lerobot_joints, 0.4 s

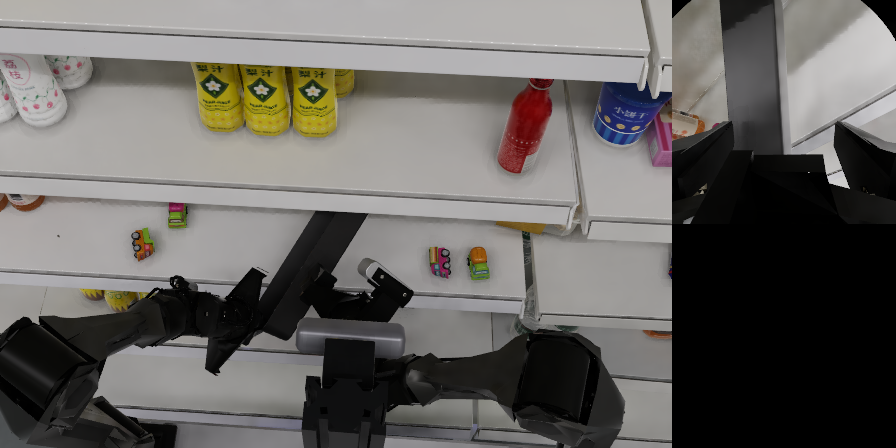R joints 76 101 -47 92 -45 1, 241 23 142, 80 26 -54, -21 -72 -66, 78. L joints -31 81 -23 -29 13 -68, 205 143 68, 30 -31 -90, -83 38 -41, 2. Camera -255 -9 1248, 48 3 -88, 7 -100 0
{"right_j1.pos": 76.0, "right_j2.pos": 101.3, "right_j3.pos": -46.7, "right_j4.pos": 91.5, "right_j5.pos": -45.4, "right_j6.pos": 1.1, "right_grip.pos": 92, "left_j1.pos": -31.4, "left_j2.pos": 81.5, "left_j3.pos": -22.9, "left_j4.pos": -29.2, "left_j5.pos": 13.3, "left_j6.pos": -67.9, "left_grip.pos": 2}

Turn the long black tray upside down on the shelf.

{"right_j1.pos": 76.1, "right_j2.pos": 101.2, "right_j3.pos": -47.0, "right_j4.pos": 90.2, "right_j5.pos": -44.8, "right_j6.pos": 0.9, "right_grip.pos": 93, "left_j1.pos": -32.1, "left_j2.pos": 82.8, "left_j3.pos": -22.5, "left_j4.pos": -30.2, "left_j5.pos": 16.0, "left_j6.pos": -68.5, "left_grip.pos": 0}
